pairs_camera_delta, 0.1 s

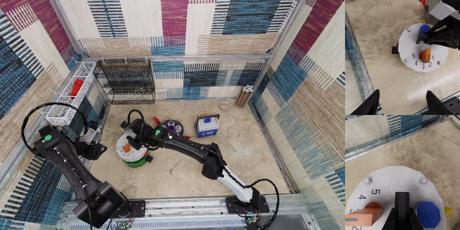R -219 133 815, -64 17 74, 46 -69 56, 18. L -338 144 688, 24 11 96, 92 30 -26, 67. Camera 882, -1 -63 -78

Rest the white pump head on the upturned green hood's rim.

R: position x=-1 y=+17 z=+23 rotation rx=-1.4 ry=+1.6 rz=-1.2 grip=-14 | L: position x=+0 y=+0 z=+0 rotation rx=+0.1 ry=+0.1 rz=+0.0 grip=+1
